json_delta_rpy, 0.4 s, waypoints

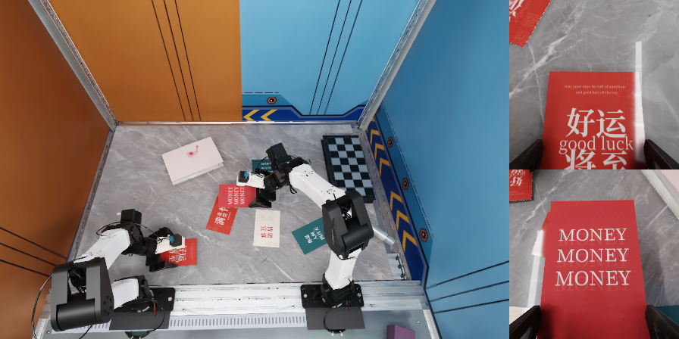R 329 -49 104, 0 64 -77, 100 -1 0, 90. L 149 223 18, 5 -61 -79, -100 -8 1, 90. Camera -124 -32 991, 53 -3 -85, -2 -100 2

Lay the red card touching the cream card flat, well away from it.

{"right": {"position": {"x": -0.1, "y": 0.1, "z": -0.2}, "grip": 0.90}, "left": {"position": {"x": 2.9, "y": -2.5, "z": 1.8}, "rotation": {"roll": -1.5, "pitch": -0.5, "yaw": 0.5}, "grip": 1.00}}
